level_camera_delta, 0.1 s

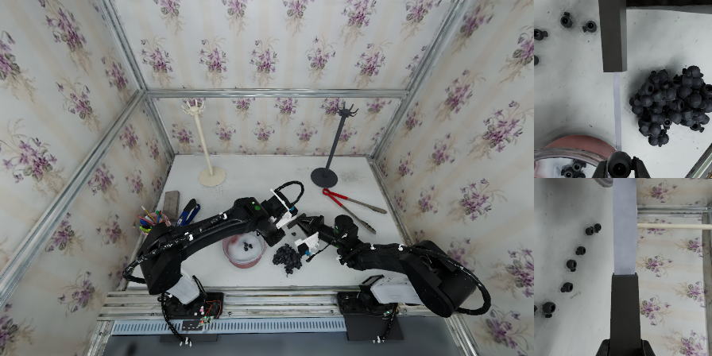R 136 749 421, -78 24 58, -18 -97 16, 17. L 39 735 356, 28 94 19, 58 0 -81, 18. Camera 874, 1 76 65, 100 -1 0

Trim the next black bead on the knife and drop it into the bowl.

R501500501500500501483 L472504482499499502487
